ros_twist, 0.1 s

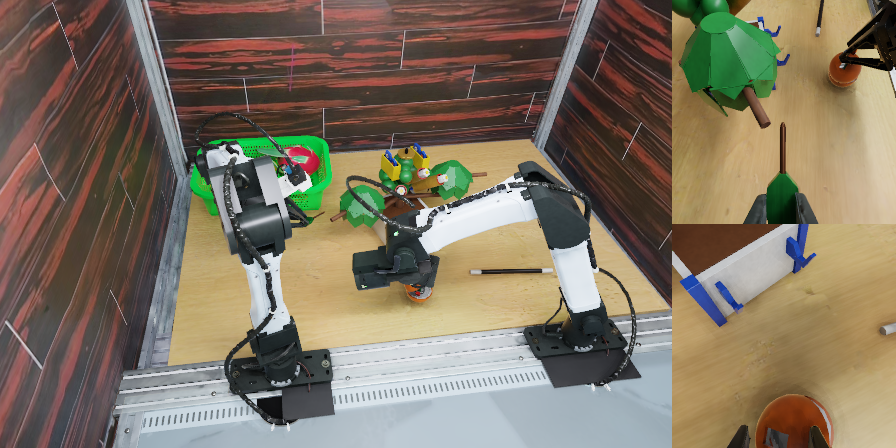R 170 5 93, 64 -30 -71, -43 -90 0, 33. L 259 240 174, 8 -81 -58, -100 -10 0, 20. Camera -462 256 835, 72 -9 -68, -12 -99 0

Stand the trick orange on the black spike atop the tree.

right_twist: {linear: {x: -0.015, y: -0.027, z: -0.029}, angular: {x: 0.00, y: 0.00, z: 0.00}}
right_gripper: {position: 0.033}
left_twist: {linear: {x: 0.000, y: 0.000, z: 0.000}, angular: {x: 0.00, y: 0.00, z: 0.00}}
left_gripper: {position: 0.009}
